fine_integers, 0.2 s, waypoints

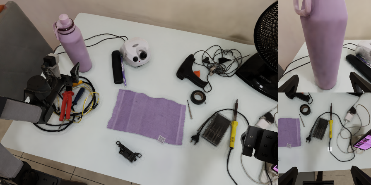R 273 -358 295, 43 -1 -90, -2 -100 0, 92. L 453 335 134, 100 4 -7, 4 -100 -1, 92. Camera 83 -87 772, 45 13 -89, 28 -96 0
27260,-35801,29494,30591,-320,6998,9200,45326,33474,13435,-22690,-419,-21236,9200

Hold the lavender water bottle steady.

27259,-35800,29496,30591,-320,6998,9200,45320,33439,13834,-22503,-549,-21440,9200
